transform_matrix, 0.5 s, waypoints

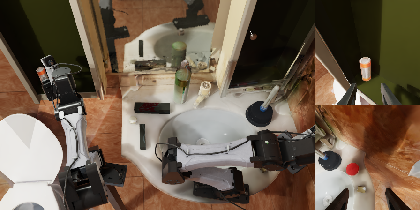R 97 -406 251, 49 -56 -67, -75 -67 0, 59. L 247 424 240, 62 72 -33, 72 -68 -13, 39. Camera -271 -38 1051, 49 8 -87, 15 -99 0
right matrix: 0.446 -0.746 0.495 0.097 -0.497 -0.666 -0.556 -0.406 0.744 0.002 -0.668 0.251; gripper: 0.059
left matrix: 0.314 0.723 0.616 0.247 0.157 -0.679 0.717 0.424 0.936 -0.128 -0.327 0.240; gripper: 0.039

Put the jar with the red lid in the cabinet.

right matrix: 0.445 -0.745 0.496 0.098 -0.496 -0.667 -0.557 -0.406 0.745 0.002 -0.667 0.251; gripper: 0.058
left matrix: 0.499 0.381 0.779 0.188 0.074 -0.914 0.399 0.299 0.864 -0.141 -0.484 0.236
